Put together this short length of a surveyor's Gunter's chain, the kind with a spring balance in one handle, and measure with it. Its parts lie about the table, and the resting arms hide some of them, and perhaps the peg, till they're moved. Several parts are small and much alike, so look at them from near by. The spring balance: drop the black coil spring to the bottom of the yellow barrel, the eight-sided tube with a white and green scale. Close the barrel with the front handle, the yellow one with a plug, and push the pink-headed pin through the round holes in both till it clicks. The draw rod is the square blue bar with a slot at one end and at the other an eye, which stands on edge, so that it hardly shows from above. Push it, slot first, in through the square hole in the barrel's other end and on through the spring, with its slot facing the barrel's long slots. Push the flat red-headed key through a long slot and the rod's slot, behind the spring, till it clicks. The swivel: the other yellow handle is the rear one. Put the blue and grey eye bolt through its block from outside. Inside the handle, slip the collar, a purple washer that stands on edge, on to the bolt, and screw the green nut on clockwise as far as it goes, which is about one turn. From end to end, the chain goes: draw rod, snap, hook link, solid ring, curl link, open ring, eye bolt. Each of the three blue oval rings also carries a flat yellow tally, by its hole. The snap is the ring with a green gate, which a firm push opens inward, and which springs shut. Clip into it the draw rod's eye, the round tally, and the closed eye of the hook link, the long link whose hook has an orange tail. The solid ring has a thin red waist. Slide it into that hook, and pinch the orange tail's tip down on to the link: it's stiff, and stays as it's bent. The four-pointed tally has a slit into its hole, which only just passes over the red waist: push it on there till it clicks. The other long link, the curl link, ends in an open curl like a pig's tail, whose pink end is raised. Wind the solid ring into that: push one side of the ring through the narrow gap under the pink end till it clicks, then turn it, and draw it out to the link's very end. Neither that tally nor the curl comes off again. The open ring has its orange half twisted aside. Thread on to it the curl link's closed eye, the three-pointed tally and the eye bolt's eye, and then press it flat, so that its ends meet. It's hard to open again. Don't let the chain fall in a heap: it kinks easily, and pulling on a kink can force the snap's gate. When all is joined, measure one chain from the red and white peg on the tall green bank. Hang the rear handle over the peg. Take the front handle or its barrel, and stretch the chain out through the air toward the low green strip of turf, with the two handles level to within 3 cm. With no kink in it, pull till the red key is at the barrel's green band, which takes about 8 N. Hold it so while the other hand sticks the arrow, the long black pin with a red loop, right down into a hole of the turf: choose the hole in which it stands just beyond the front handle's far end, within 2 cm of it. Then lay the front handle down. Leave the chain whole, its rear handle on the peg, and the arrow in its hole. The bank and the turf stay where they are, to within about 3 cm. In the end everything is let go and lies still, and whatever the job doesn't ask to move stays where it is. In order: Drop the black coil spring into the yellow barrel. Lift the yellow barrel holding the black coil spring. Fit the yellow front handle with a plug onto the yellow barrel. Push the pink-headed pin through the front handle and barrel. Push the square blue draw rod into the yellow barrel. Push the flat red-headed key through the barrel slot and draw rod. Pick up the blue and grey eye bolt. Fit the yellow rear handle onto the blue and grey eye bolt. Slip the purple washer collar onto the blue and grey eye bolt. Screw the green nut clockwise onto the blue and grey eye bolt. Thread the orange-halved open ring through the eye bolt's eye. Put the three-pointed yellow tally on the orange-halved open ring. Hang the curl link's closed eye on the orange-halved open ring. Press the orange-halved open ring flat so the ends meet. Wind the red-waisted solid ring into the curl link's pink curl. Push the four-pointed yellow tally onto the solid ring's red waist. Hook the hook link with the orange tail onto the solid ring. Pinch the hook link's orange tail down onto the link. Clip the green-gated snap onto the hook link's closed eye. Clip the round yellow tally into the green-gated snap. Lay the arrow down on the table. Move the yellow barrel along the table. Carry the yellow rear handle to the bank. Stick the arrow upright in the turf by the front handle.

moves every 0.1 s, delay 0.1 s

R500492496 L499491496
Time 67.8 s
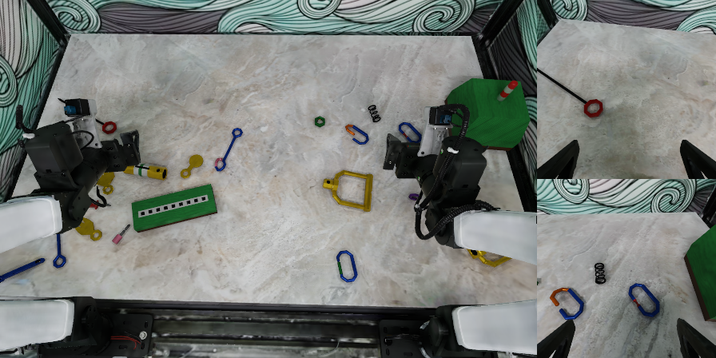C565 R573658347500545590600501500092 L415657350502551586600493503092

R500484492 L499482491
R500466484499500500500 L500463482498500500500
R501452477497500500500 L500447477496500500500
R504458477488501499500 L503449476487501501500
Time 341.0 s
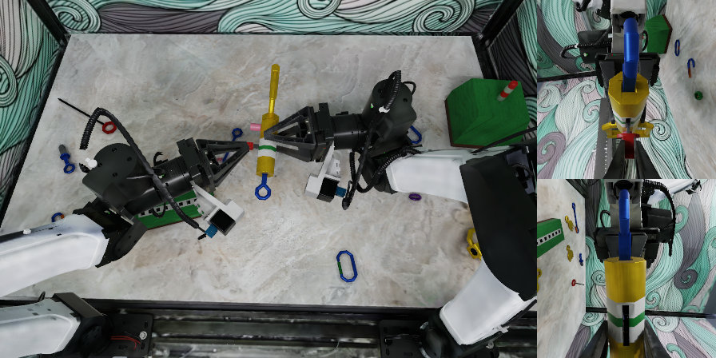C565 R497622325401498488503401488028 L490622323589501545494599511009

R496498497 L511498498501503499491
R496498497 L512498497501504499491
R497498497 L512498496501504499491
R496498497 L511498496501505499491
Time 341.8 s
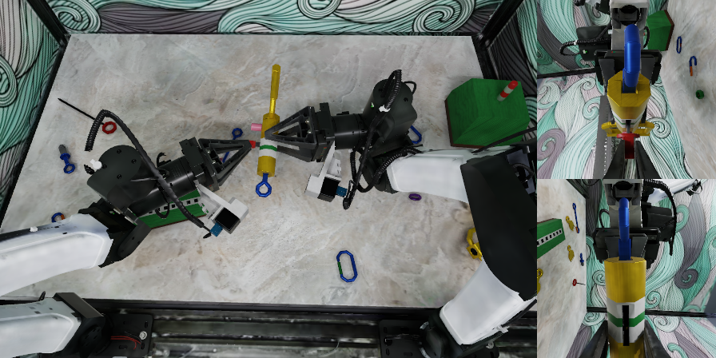C565 R498622326401499488503401489028 L490623323588500547494599511009

R495497496 L510498494502506500491
R495497496 L510498494502506500491
R495498496 L510498494501506500491
R495497496 L510498494502506500491
R496498496 L510498494502506500491
R495497496 L510498494502506500491
R495497496 L510498494502506500491
R495497496 L510498494502506500491
R495497496 L510498495501505500491
R495497495 L509498494501505500491
R495497495 L508497494501505500491
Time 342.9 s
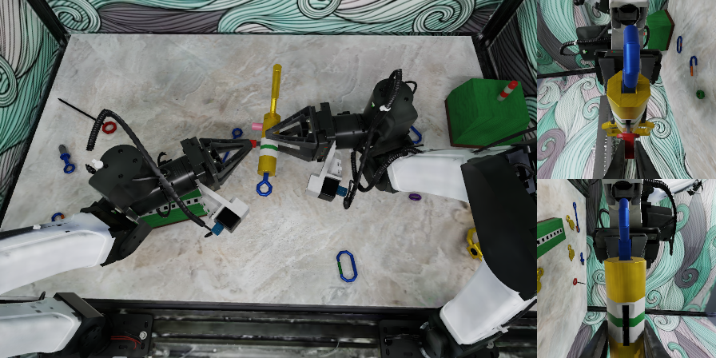C565 R498623326401499489503401489028 L490623324588500547494599511009

R495497495 L508497494501505500491
R495497495 L508497494501505500491
R495497495 L508497494501505500491
R495497495 L508497494501505500491
R495497495 L508497494501505500491
R495497495 L508497494501505500491
R495497495 L508497494501505500491
R495497495 L506497497501506500491
R495497495 L504497499501506501491
R494497495 L502496501501507501491
R494497494 L501496501501508501491
R495497494 L500496502502508501491
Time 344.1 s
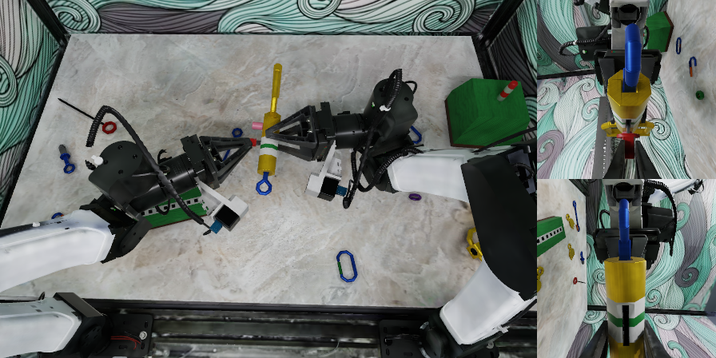C565 R498623326401499490502401489028 L490623325590501544494599510009

R495497493 L499496502502507500491
R497497493 L499496502502506500491
R499498494500499500490 L499496501502505500491
R500498492 L499496501502504500491
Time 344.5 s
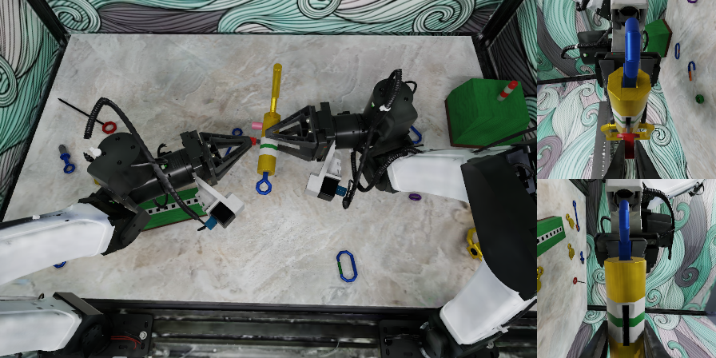C565 R498623326401499490502401489028 L490623325592501540494599510009

R502499490 L499496501502503500491
R504500489500500500490 L499496500502502500491
R505500487 L499496500503502500491
R506500487 L499495501503501500491
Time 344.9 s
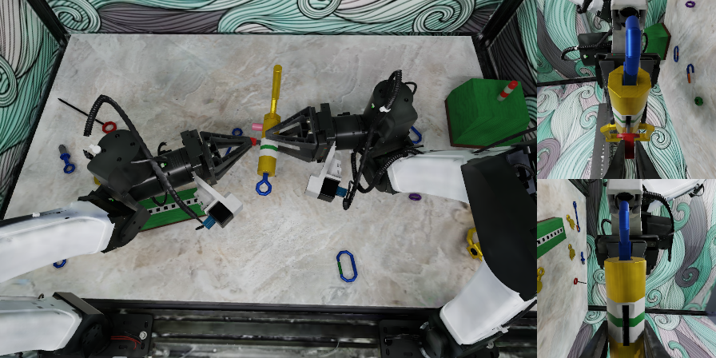C565 R498623325401499489502401490028 L491623325592502538494599509009

R508499489500501500490 L499494502503501499491
R507499491 L498494503503500499491
R506499492 L497493504503499499491
R505498493 L497493505503498499491
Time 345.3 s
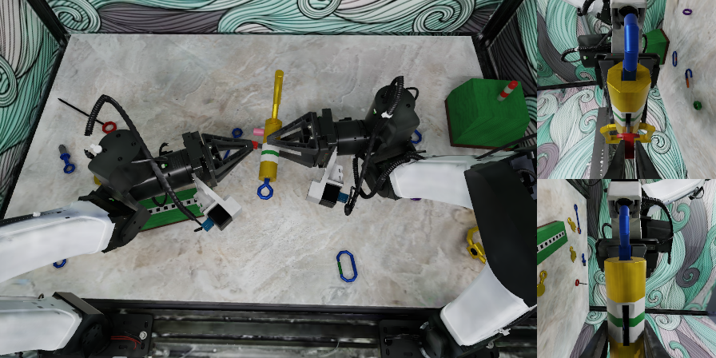C565 R499623324400499490502401490028 L491623324593502536494599509009

R505498494 L497493505503498499491
R505498494 L497493505503498499491
R505498494 L497493506503498499491
R505498494 L497493505503498499491
R505498494 L497493505503498499491
R505498494 L496493506503498499491
R504499496 L495493507503497499491
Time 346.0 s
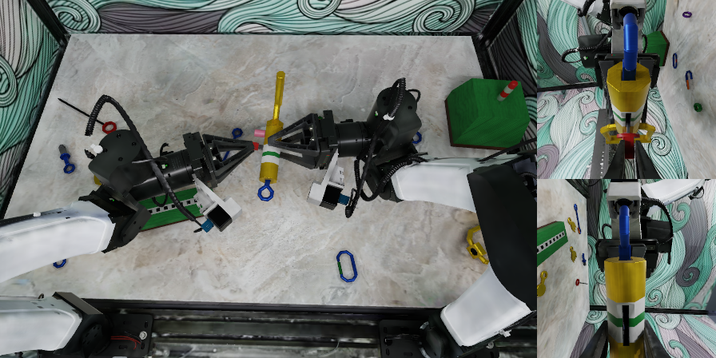C565 R499623323400499491502401490028 L492623323594502534495599510009

R503499498 L494494509503496499491
R502500498 L494494509503495499491
R502500498 L494494509503495499491
R502500498 L494494509503495499491
R502500498 L494494509503495499491
R502500498 L494494509503495499491
R502500498 L494494509503496499491
R501500498 L494494509503496499491
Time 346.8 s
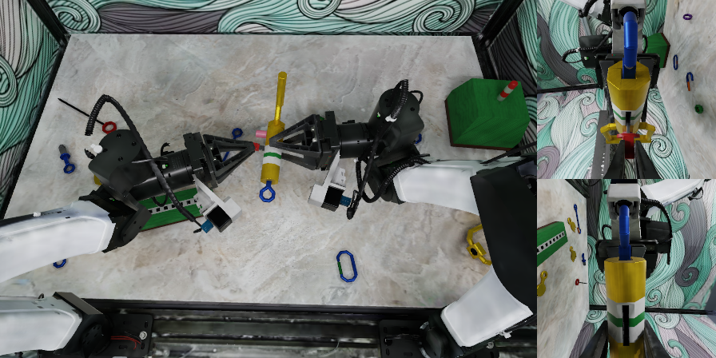C565 R500623323400499491502401490028 L492623323594502534495599510009

L495495508503496500491
R500501498 L495495508502496500491
R500501498 L495495508502496500491
R500501498 L495495508502496499491
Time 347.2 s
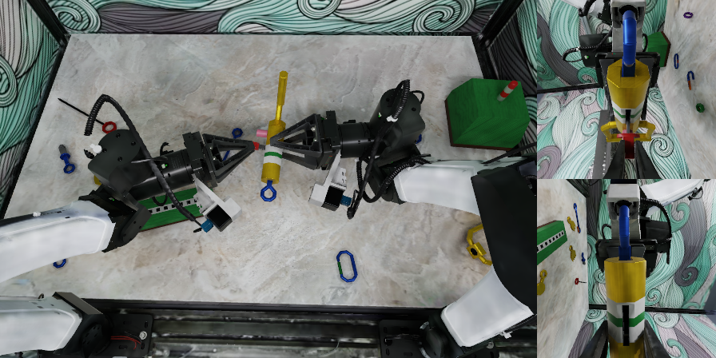C565 R500623323400499492502401489028 L492623323594501534495599511009

R500501498 L495496508502496499491
R500501498 L495496508502496499491
R500501498 L495496508502496499491
R500501498 L495496508502496499491
R500501498 L495496508502496499491
R500501498 L495496507501496499491
R500501498 L495496507501496500491
R502501497499501500490 L495496507501496500491
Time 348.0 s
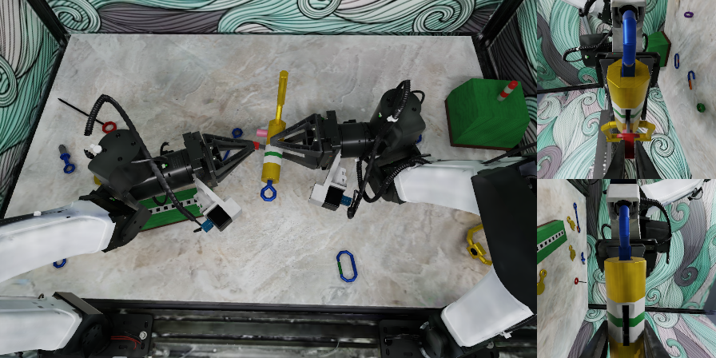C565 R500623323400499492502401489028 L492623323594501534495599511009

R505501496499502501490 L495496507501496500491
R507501495499504501490 L495496507501496500491
R507500494499505501490 L495496507501496499491
R505500495499505501490 L494495509502495499491
R502500495499505501490 L494495509502495499491
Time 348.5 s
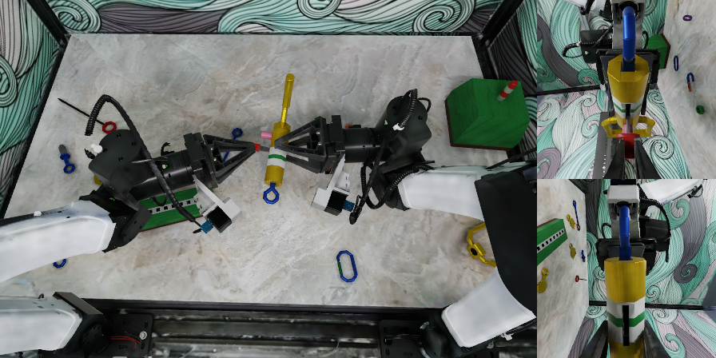C565 R503623322400498497502401489028 L492623322594501533495599511009

R498500495499504501490 L495496509501495499491
R497500495499504501490 L495496508501495500491
R496500495499505501490 L495496508501495500491
R496500495499505501490 L495496508501495500491
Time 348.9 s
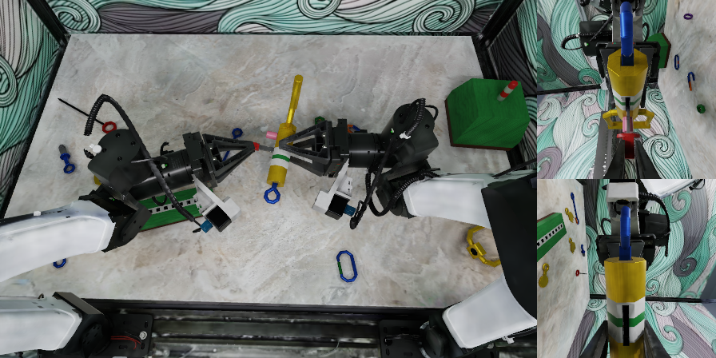C565 R503623321400497502503401490028 L492623323594501533495599511009

R495500494499505501490 L495496508501496500491
R495500497499506501490 L499496503
R496502503498509501490 L503493496502502499491
R498502511498512501490 L508495489502506499491
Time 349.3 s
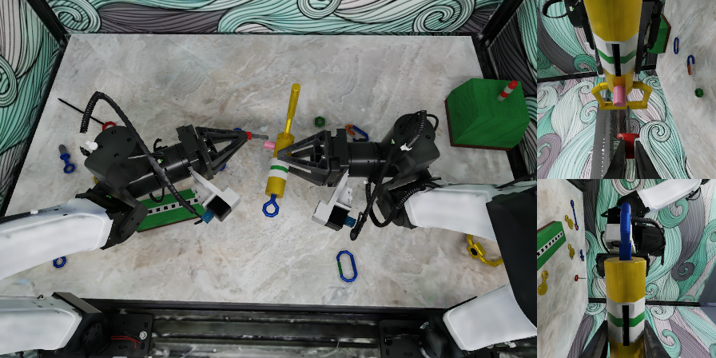C565 R502623315400497499503401489028 L488623329590502544493599511009

R499500516498513501490 L509496485501508499491
R499499518499513501490 L510496484501509499491
R499499518499512501490 L511496483501510499491
R499501518498511501490 L511496482501510499491
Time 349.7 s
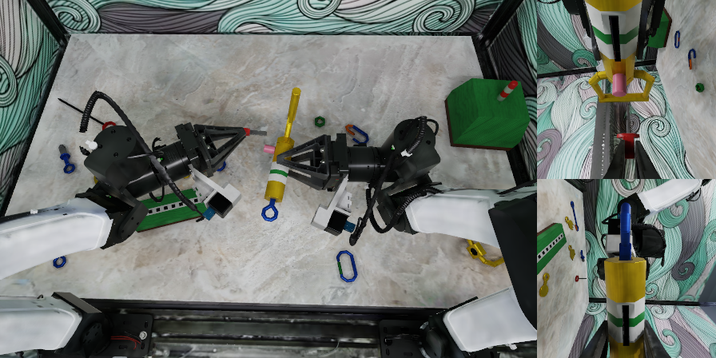C565 R502623315400497501503401489028 L488623329589502546493599510009

R499501517498511501490 L511496482501511499491
R499501517498511501490 L511496482501511499491
R499502517498511501490 L511496482501511499491
R499501517498511501490 L511496482501511499491
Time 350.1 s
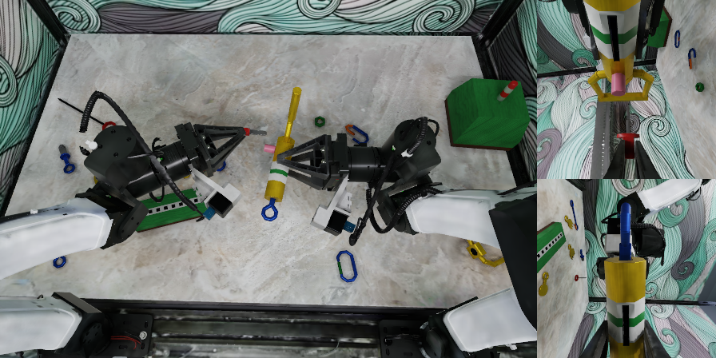C565 R502623315400497501503401489028 L488623330589502546493599510009

R499501517498511501490 L511496482501511499491
R498501517498510501490 L510496483501510499491
R498501518498510501490 L508496485501509499491
R498501517498510501490 L507496488501507499491
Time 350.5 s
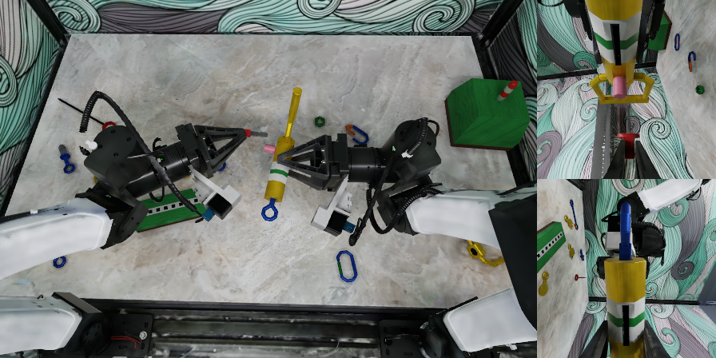C565 R502623315400496501503401489028 L488623328590502543493599511009

R498501518498510501490 L506497489501506499491
R498501518498510501490 L506497490501506499491
R498501518498510501490 L506497490501506499491
R498502518498510501490 L506498490500505500491
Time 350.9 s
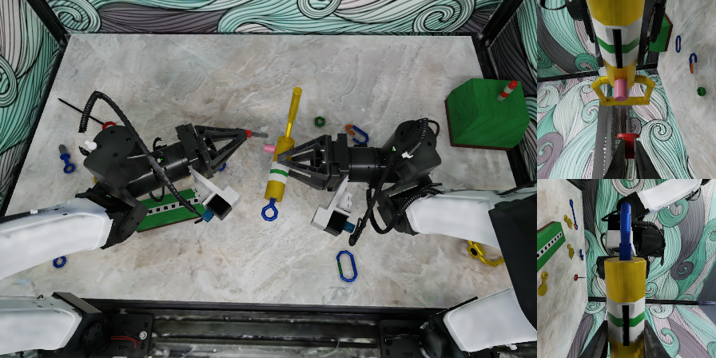C565 R502623315400496501504401488028 L488622328591501543494599512009

R498502518498510501490 L505499491500505500491
R499502517497510500490 L505499491500505500491
R499503516497510500490 L505499491500505500491
R499503516497509500490 L505499491500505500491
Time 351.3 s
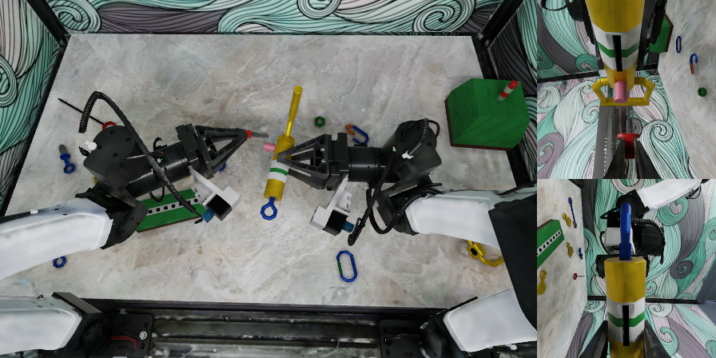C565 R502622315400496502504401488028 L488622328591501542494599512009

R499503516497509500490 L505499491500505500491
R499503515497509500490 L505499492500504500491
R499503515497509500490 L503499494500503500491
R499503515497509500490 L501499496
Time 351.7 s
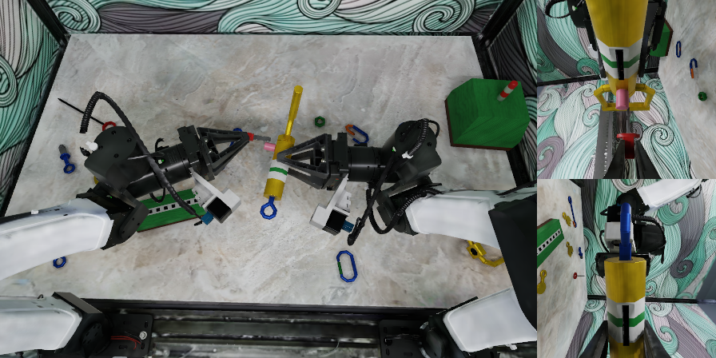C565 R502622315400496503504401488028 L490622326592501539494599512009

R499503515497508500490
R499503515497508500490
R499503514497508500490
R499503513497507500490
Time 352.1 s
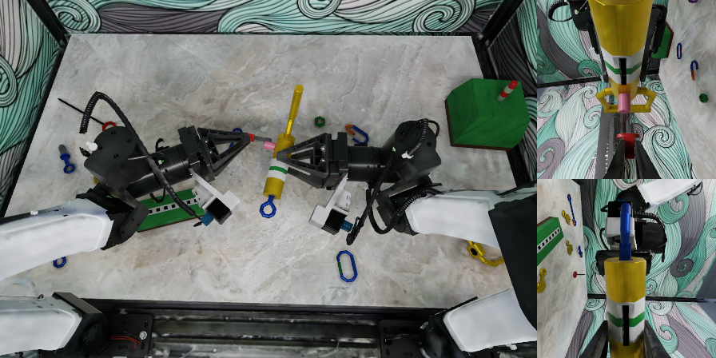C565 R502622316400496504504401488028 L490621326592500539495599512009

R499503513497507500490
R499503513497507500490
R499503513498507500490
R500503513498507500490
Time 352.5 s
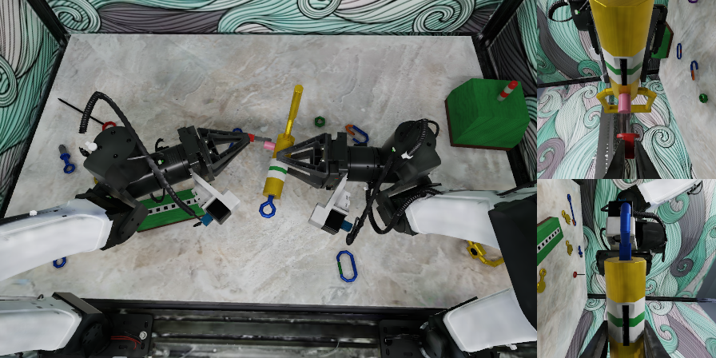C565 R502622316400496504504401488028 L490621326592500539494599512009

R500503513498507500490
R500503513498507500490
R499503513498507500490
R500503513498507500490
R500503513498507500490 L496501502
R500503513498507500490 L492500504
R500503513498507500490 L487500505500504500491
R500503513498507500490 L483499504500508501491
R500503512498507500490 L485499500500511501491
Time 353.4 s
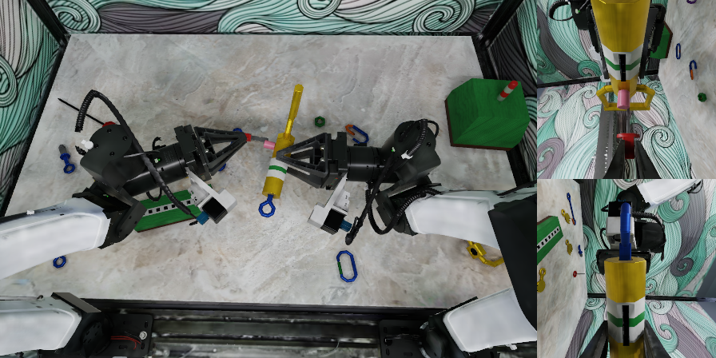C565 R502622317400495506504401488028 L486621327593501536495599512009

R500503511498506500490 L490499496500512501491
R500504509498504500490 L497501489500512501491
R500504507498503500490 L501504487499510501491
R500504506498503499490 L502504488499508501491
